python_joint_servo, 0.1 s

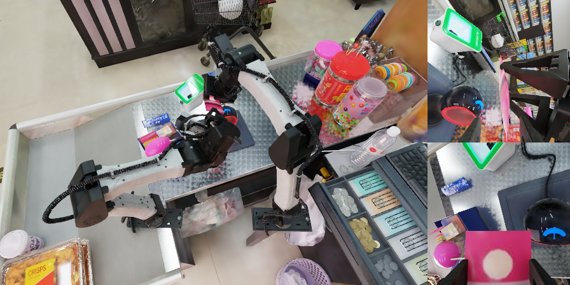R joints 32 110 119 -77 -9 32, 355 22 249, 25 33 -91, 8 -94 -32, 58. L joints -61 69 51 -12 -60 -97, 280 25 254, 97 4 -25, 25 -33 91, 37. Camera -162 14 845, 50 1 -87, 1 -100 0
right.servo_j([0.562, 1.917, 2.080, -1.336, -0.151, 0.551])
right.gripper.move(0.058)
left.servo_j([-1.066, 1.207, 0.898, -0.218, -1.047, -1.693])
left.gripper.move(0.037)

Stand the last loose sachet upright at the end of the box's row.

right.gripper.move(0.052)
left.servo_j([-1.007, 1.229, 0.895, -0.111, -0.954, -1.614])
left.gripper.move(0.038)
